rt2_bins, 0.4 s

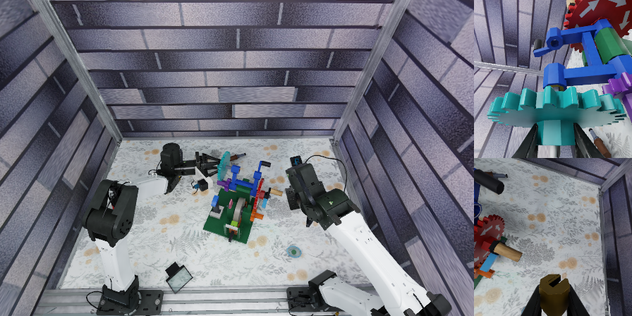R 269 -250 263, 66 -15 -73, 9 -96 27, 26. L 423 25 198, 18 -98 -12, -21 8 -97, 36. Camera -115 -36 903, 63 -1 -78, -2 -100 0

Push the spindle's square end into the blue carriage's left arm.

0 128 128 128 128 128 128 255 128 128 128 128 128 128 255
